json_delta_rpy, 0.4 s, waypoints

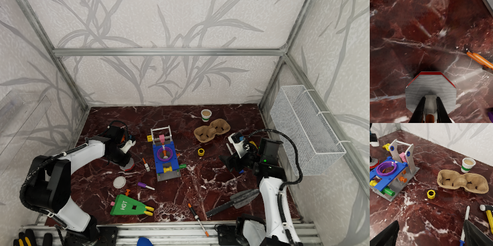R 282 -257 201, 66 55 -51, 64 -77 0, 87. L 321 221 49, 21 -10 -97, -46 -89 0, 15. Camera -121 -72 892, 63 0 -78, -1 -100 0

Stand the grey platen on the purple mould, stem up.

{"right": {"position": {"x": 0.0, "y": 0.0, "z": -0.1}, "rotation": {"roll": 0.0, "pitch": 0.0, "yaw": -0.1}}, "left": {"position": {"x": 3.2, "y": -90.7, "z": 99.2}, "rotation": {"roll": -0.8, "pitch": -1.2, "yaw": -29.4}, "grip": 0.00}}
